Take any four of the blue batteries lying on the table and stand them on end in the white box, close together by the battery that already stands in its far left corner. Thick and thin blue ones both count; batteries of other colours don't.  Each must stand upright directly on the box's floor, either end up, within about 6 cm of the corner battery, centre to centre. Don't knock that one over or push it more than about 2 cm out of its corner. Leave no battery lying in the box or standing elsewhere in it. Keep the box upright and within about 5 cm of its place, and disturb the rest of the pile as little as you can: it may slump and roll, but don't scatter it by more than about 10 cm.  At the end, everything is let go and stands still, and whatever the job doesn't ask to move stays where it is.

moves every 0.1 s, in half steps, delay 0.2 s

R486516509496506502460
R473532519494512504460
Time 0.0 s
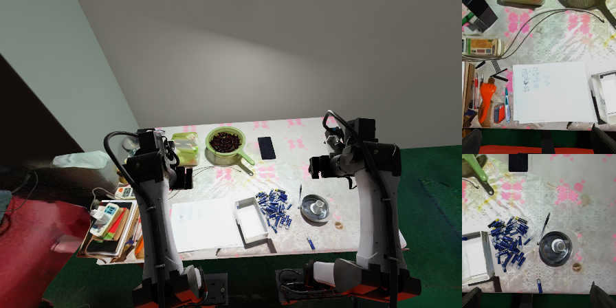C549 R569636353498586551600498507092 L447640344496590544600501507092

R452570538486522505460
R442598549482532505465
R437620555478538507477
R443624553476544505493
R448622552478546505500
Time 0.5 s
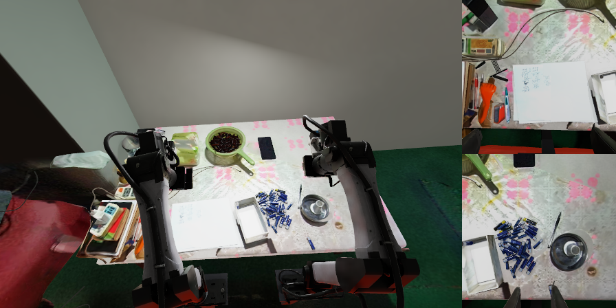C549 R558650362498590544600501501018 L447640344496590544600501507092

R448622552480546503500
R448624550480546503500
R450626548480546503500
R447622554484544507500
R443614559485542511500
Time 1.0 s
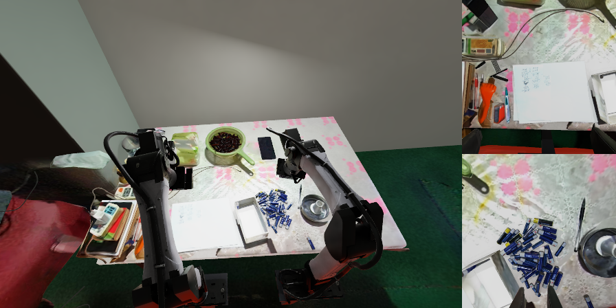C549 R545676373504596528597502478018 L447640344496590544600501507092

R453618554485538511500
R462620552488536509500
R483612527488530507500
R498604510488524505500
R500570500492514504500
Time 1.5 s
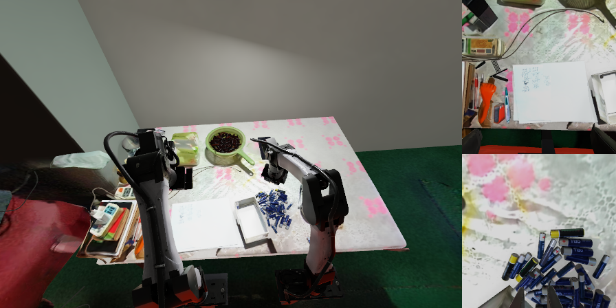C549 R538704383506599515590501457018 L447640344496590544600501507092

R500552492494506502500
R506528496496504500500
R512516499498504496500
R510512500
R510510500
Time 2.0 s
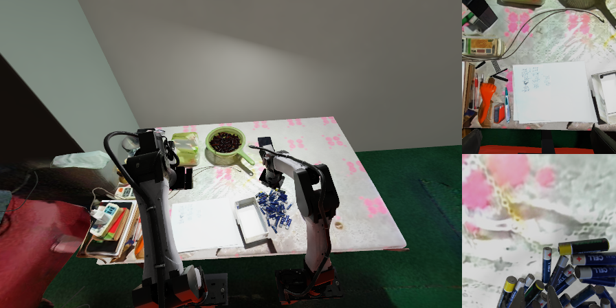C549 R538713383506599513588501453018 L447640344496590544600501507092

R510510500
R510510500
R510510500
R510510500
R510510500
R510510500
R510508500
R506504500
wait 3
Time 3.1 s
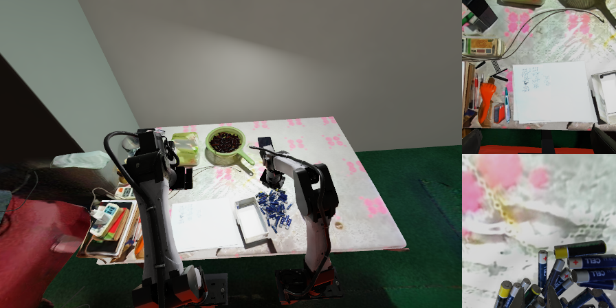C549 R539714383507599512588499452018 L447640344496590544600501507092

R508506504
R516510511
R516522509
R510530508502498500500
R504532504
R504532498
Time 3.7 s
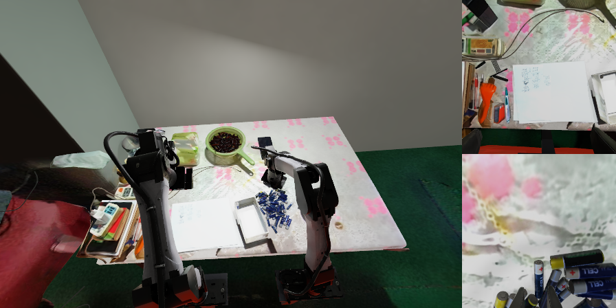C549 R541717385507599513587500450018 L447640344496590544600501507092

R504526496
R504522498
R502514498
R502510498
R500506498
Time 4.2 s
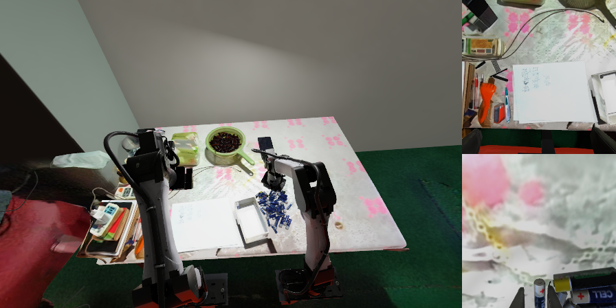C549 R541721385507599513587500450018 L447640344496590544600501507092

R500504498
R500504498
hold
hold
hold
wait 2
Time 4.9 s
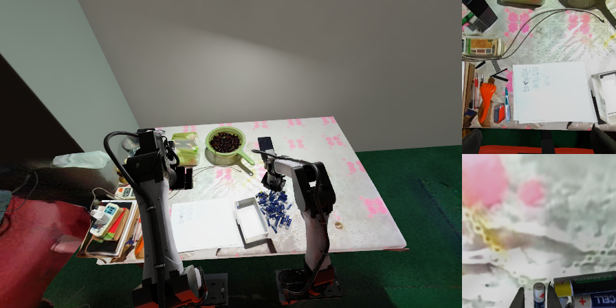C549 R541722385508599513587500451018 L447640344496590544600501507092

hold
R502498500500500500489 L524502497502500490460
R502496500500500500489 L550506494505500480460
R502498500 L592530500502496464466
R502500498 L622546508498492452484
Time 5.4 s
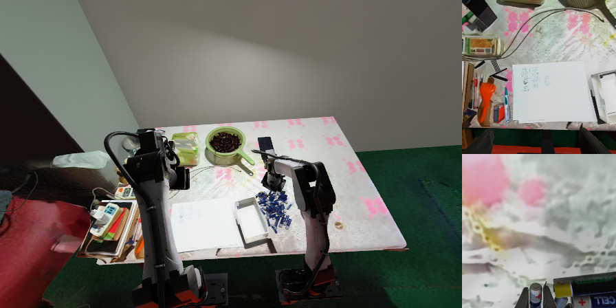C549 R542722385508599513588500452010 L449641343499590543600498506053

R498468510506500502500 L638562510493486442492
R495436522510500502500 L642570513489482439500
R491410520503512512500 L642570511487480437500
R485384523499522522500 L642568509485480437500
R476372505494538536500 L640578508477478437500
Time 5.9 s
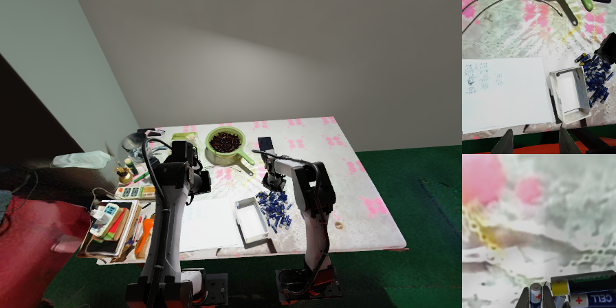C549 R542720384508599509588497452010 L475655348524587542595470508037

R467374482488550543500 L640588510473480439500
R460394446478558547500 L638592510471480439500
R453414428472562549500 L634594508469482440500
R453428432472560549500 L626592508467484444500
R455438438472560547500 L620590510468484446500
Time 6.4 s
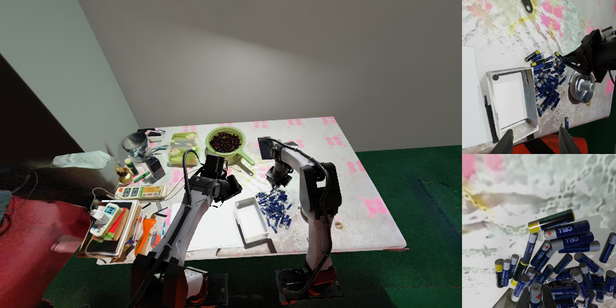C549 R541705375491599490571499430010 L504672354552575540577438516037

R458444456478550539500 L596584512472486461500
R459444468484540533500 L572578509473486475500
R475466487493522520500 L544552510481490487500
R490488500500508508500 L530532507486492493500
R496492502 L514516503492494496500
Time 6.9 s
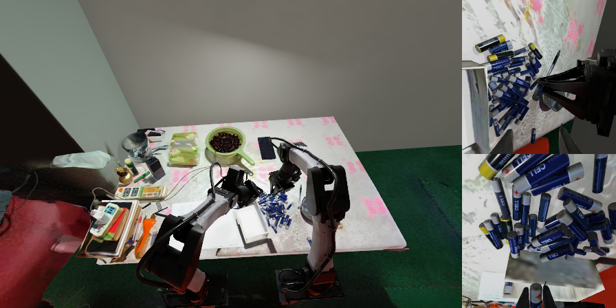C549 R536700366469593480550498413010 L523688359566566537559425528037

R496492500 L506508502
R496492498 L500506502
R496490500 L500508500
R494490500 L500508498
R494490502 L500508500
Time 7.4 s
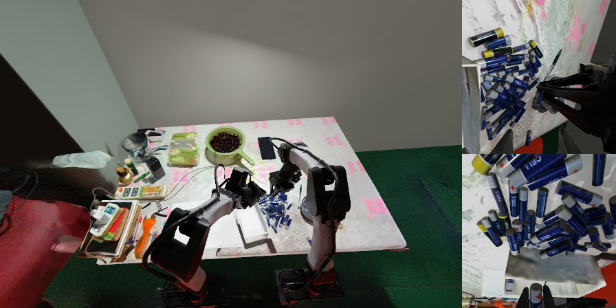C549 R537701366468593480550498413010 L524689360566565536557424531037

R494490502 L500508500
R496490500 L500508500
R496490500 L500508500
R494490500 L500508500
R494488502 L498508498
R494488502 L498506498
R494488502
R494488502
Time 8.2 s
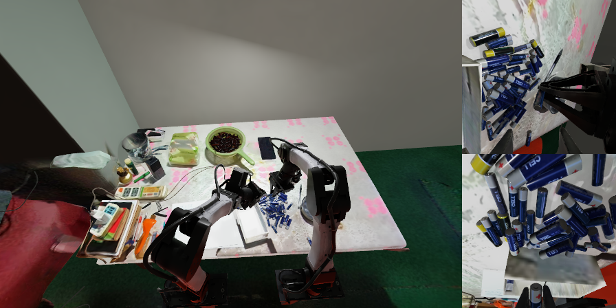C549 R537701366468593479550498413010 L524690359566566536557424532037

R496488502
R475484485493500514500 L498504498498500502500
R455480468485498523500 L496508494496500502500
R446474463483498529500 L496508492
R445472467483500529500 L496508492494500504500
R447474474487498527500 L496508492494500504486
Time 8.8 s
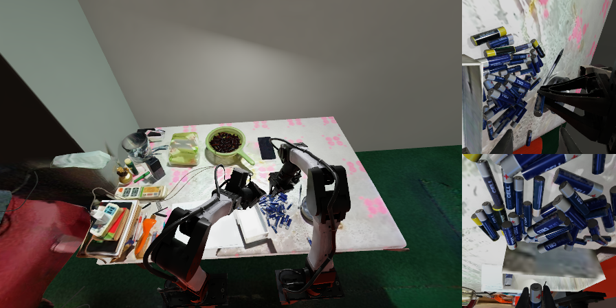C549 R534699363463589475549496413010 L524691359566566536557425532037

R451478476489498524500 L498502496496500502486
R474488493495498514500 L500496502500500500477
R496498504502500504500 L502492506504500498483
R500498504 L500494504502500500494
R498496504 L500496504
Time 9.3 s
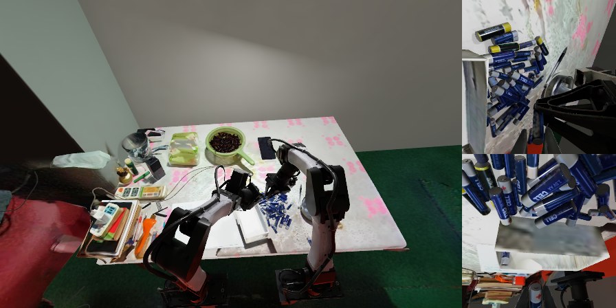C549 R529697360455584471549496413010 L524691358566567535558426534010

R498496502502500502509 L500496504
R498496502502498502509 L500496504
R498496500502500502506 L500496504
R498496502 L500496502
L500496502
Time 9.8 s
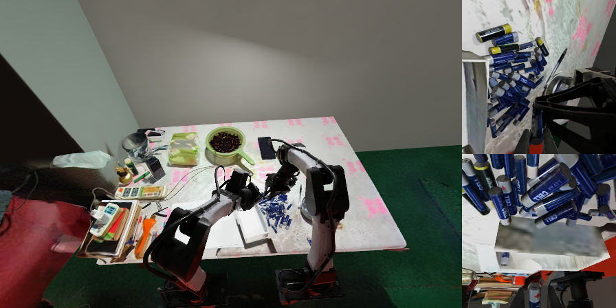C549 R529697360455584471549496413018 L524691358565567535558426534010

R498496500 L500496502
R508486510 L498482506500504510500
R519476523504500502500 L496468508499508520500
R543462532520490495500 L487452517500514534500
R561454533533480485500 L477444523502520542500
R553478486543462472500 L465458522500522550500
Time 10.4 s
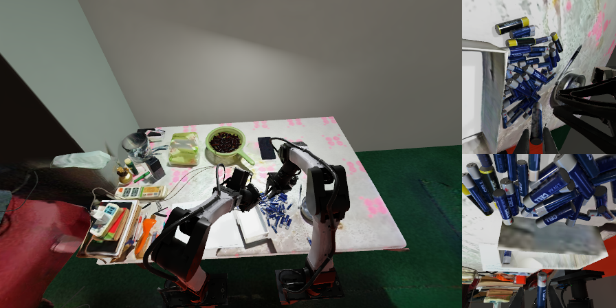C549 R532695363454585473549499413018 L521691355558577526566437540010

R538492448554448462500 L459468526500524554500
R526502419558442455500 L453478528497524556500
R516508411558440451500 L451484530497524556500
R516518419559442447500 L450492532498524554500
R520522421557446447500 L450498532498524554500
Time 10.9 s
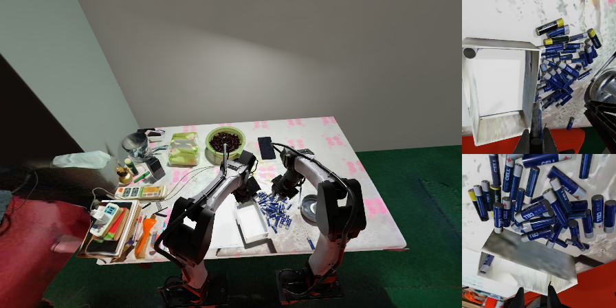C549 R537696353477597494572513432018 L512687354528596507589472537010

R521534437555450446500 L453518526498520542500
R524544453552454448500 L455536522501514530500
R527552479538466456500 L469534515503508518500
R530554497522478463500 L480530509502506510500
R528536511513490475500 L484526503500504508500
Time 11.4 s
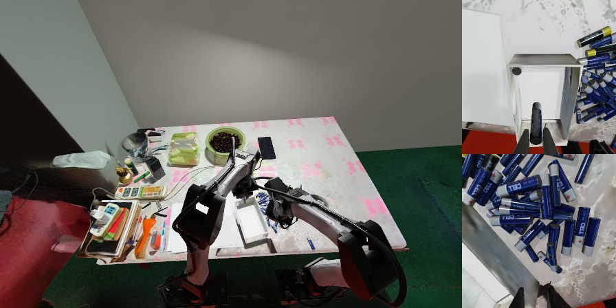C549 R538706340501597526594508466018 L505692357504600500596496528010

R524524507505494482500 L488522501498504506500
R516508505502496490500 L492514500
R510502504502498494500 L496510498500500502500
R506500502502498494500 L496508498
R506500502 L496506496
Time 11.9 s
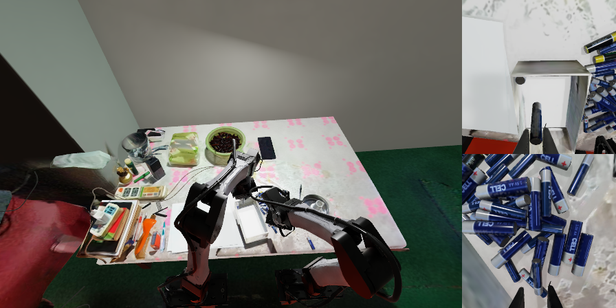C549 R541711341508595531596501471018 L504694358502600500596498526010

R506500502 L494504498
R506500502 L494504500
R504500502 L496502500
R504500502 L496502500
R504500500 L496502500
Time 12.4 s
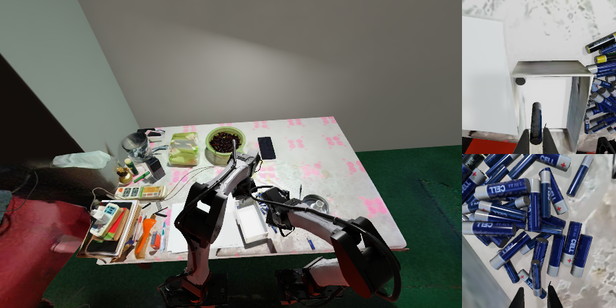C549 R541711341509595530596500471018 L504695357502600500596498526010

R504498502 L496502500
R504498502 L496502500
R504498502 L496502500
R504498502 L496502500
R504498502
R504498502
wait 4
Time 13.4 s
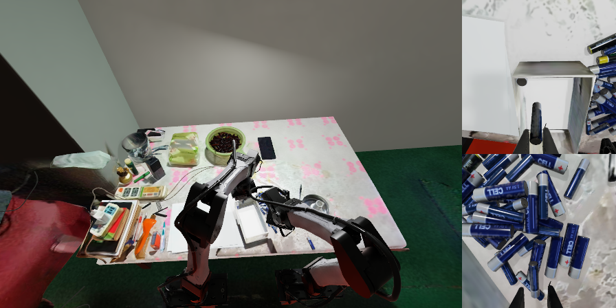C549 R542711341510594531596499471018 L504695357501600500596499526010

R498514504502496498500 L496518498498498500500
R498528510502490496500 L492536498
R502536508500490496500 L492554496
R504536502496492498500 L492562496
R502524500 L492562496494498502500
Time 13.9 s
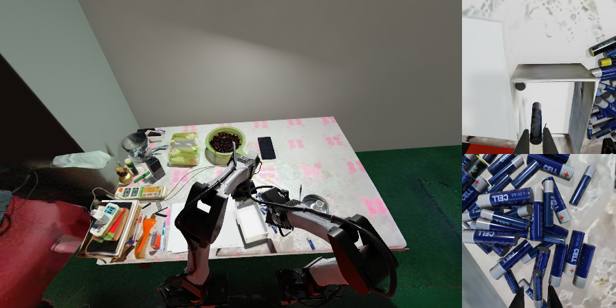C549 R541714343510593534596500474018 L504700357502600501596498526010

R504518500 L492560494494498502500
R502510500 L494548498
R502506498498500500500 L494538498
R500506498 L494528498
R500504498 L494522498
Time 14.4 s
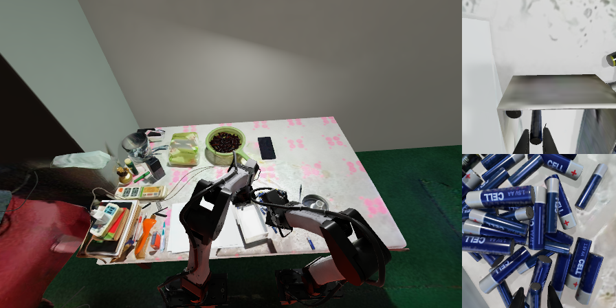C549 R542717344510593534597498476018 L504710357501600501596498526010

R500504498 L496514498
R500504498 L498510498
R500504498 L498508498
R500504498 L498508498
R500504498 L498508498
R500504498 L498508498
L498508498
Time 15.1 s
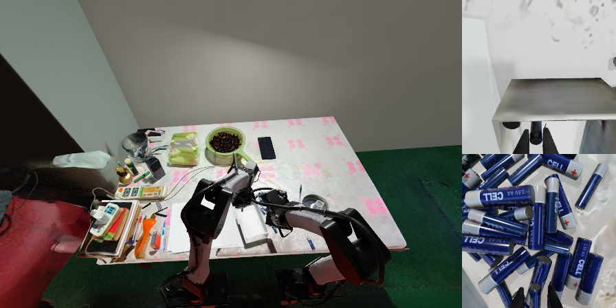C549 R542717344510594534597498476018 L503712357501600500596499526010

L498504498
hold
hold
hold
R500500500500500500488 L500500500500500500512
R500500500500500500488 L500500500500500500512
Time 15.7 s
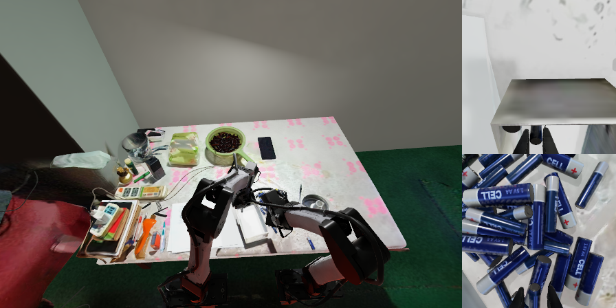C549 R542717344510594534597498476018 L503712356501600500596499526010

L500500500500500500508
hold
R493472512504500502500 L502478502506500496500
R487444521510500504490 L502456502512500495500
R481428529497512514490 L502434502518500491500
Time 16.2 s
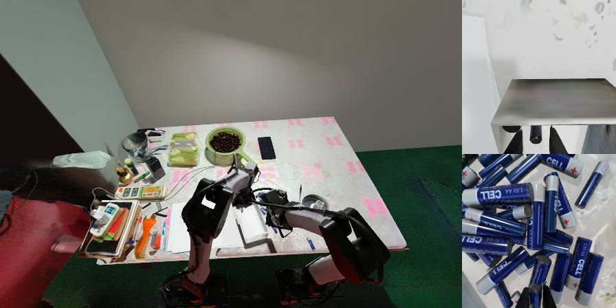C549 R542717344511594533597498476010 L503713356501600499596500527021

R474416537485522523490 L504412506525500487500
R467420563468538537490 L508412506525494477516
R460430580456550544490 L510424504522488467516
R454444594452556548490 L522430497520482451507
R447450598452560552490 L536430492523478439500
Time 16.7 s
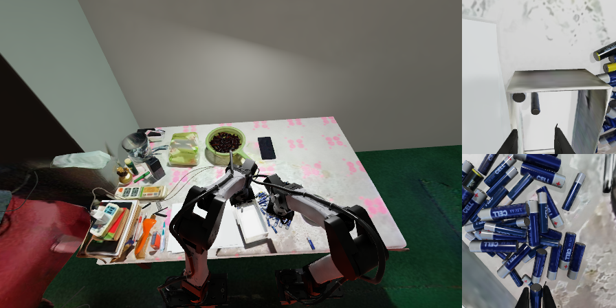C549 R542705350507599512592499460010 L503702357508599512595488528036

R448460586452558550490 L557428483523476431500
R453468574454558550490 L569430477521478429500
R451464554466548542491 L573440475519476427500
R454456542478538537490 L575448475515478427500
R469480517489520520490 L571478481511476434500
